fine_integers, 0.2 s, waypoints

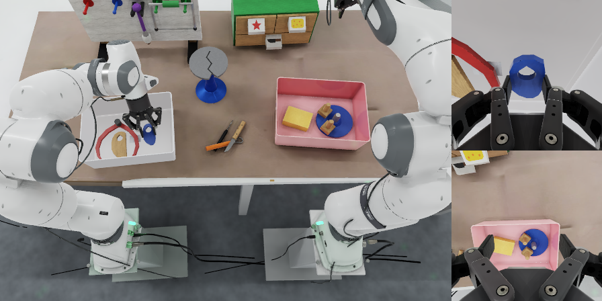R 547 -395 356, 6 -2 -100, -11 -99 2, 88. L 323 279 32, -46 -10 -88, 19 -98 1, 44. Camera -192 -12 1110, 38 1 -92, 0 -100 -1
54668,-39540,35559,31165,-1694,899,8751,32278,27933,3244,29807,2781,-7364,4364

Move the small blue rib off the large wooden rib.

54666,-39536,35562,31165,-1693,900,8760,32974,27420,2493,29782,3041,-7530,322
